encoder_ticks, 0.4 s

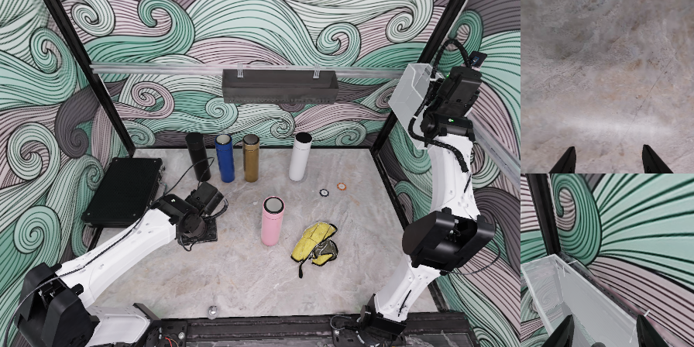R joints -16 110 122 -18 26 0, 502 -539 468, 72 -68 -8, -69 -73 2, 53. L joints -35 79 62 -60 -9 -41, 239 170 137, 27 1 -96, 11 -99 2, 56. Camera -94 21 828, 64 -3 -77, -2 -100 2
1862,3297,3437,1840,2342,2054,53,1649,2943,2750,1360,1944,1587,56

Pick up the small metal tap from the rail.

1927,3104,3250,1863,2405,2057,54,1369,2847,2581,1287,2014,1151,56
